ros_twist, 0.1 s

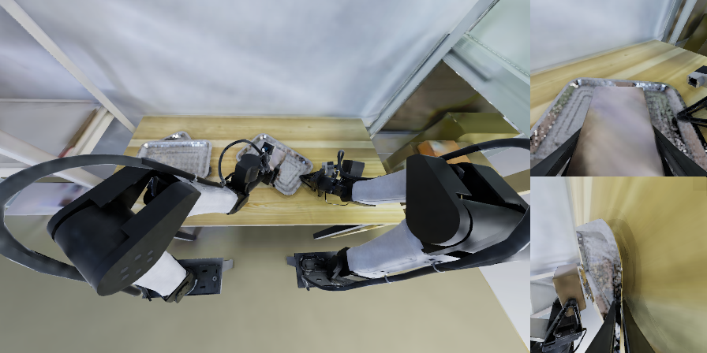R 334 -184 17, 56 63 -54, -36 -40 -84, 7. L 379 -46 75, 75 -53 -40, -58 -81 0, 75. Camera 56 3 567, 47 -5 -88, -5 -100 3

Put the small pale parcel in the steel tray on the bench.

right_twist: {linear: {x: 0.000, y: 0.000, z: 0.000}, angular: {x: 0.00, y: 0.00, z: 0.00}}
right_gripper: {position: 0.000}
left_twist: {linear: {x: -0.002, y: -0.020, z: -0.014}, angular: {x: -0.01, y: -0.03, z: -0.09}}
left_gripper: {position: 0.055}
